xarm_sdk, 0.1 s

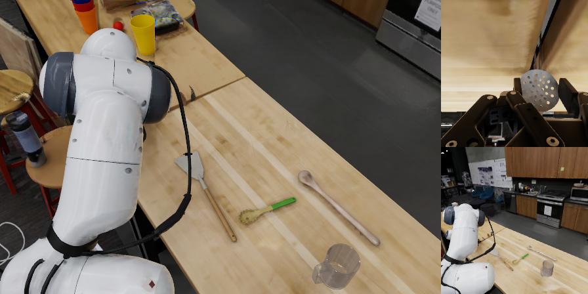R 478 540 23, 73 -13 -67, 20 98 2, 48. Camera -12 -292 919, 46 47 -75, 71 -71 0
arm.set_servo_cartesian([478.0, 539.7, 23.3, 178.5, 48.3, 167.6])
arm.set_gripper_position(460)

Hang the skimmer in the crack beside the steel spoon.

arm.set_gripper_position(84)
